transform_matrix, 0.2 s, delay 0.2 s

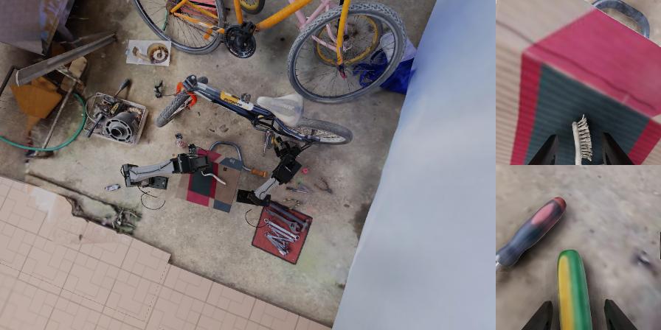R 391 -445 25, 63 36 -69, 58 -81 11, 50. L 140 -2 297, 7 -7 -100, 39 -91 9, 42. Camera 99 -269 1445, 8 1 -100, 17 -99 1
right matrix: 0.513 0.583 0.630 0.391 0.470 -0.805 0.362 -0.445 0.719 0.111 -0.687 0.025; gripper: 0.050
left matrix: 0.917 0.394 0.065 0.140 0.398 -0.915 -0.071 -0.002 0.032 0.091 -0.995 0.297; gripper: 0.042

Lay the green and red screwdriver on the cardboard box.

right matrix: 0.547 0.559 0.623 0.389 0.456 -0.823 0.338 -0.447 0.702 0.099 -0.705 0.019; gripper: 0.049
left matrix: 0.917 0.394 0.063 0.140 0.398 -0.913 -0.087 -0.004 0.023 0.104 -0.994 0.294; gripper: 0.041
